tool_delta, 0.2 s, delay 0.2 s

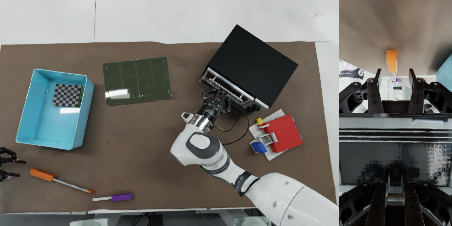R 235 726 204, 59 18 79, -80 1 60, 22. L -617 811 -120, 68 68 -27, 33 5 94, 51. Camera 877, 1 99 14, 100 -1 0

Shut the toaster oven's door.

R494499505499500500501 L500500500500500500499
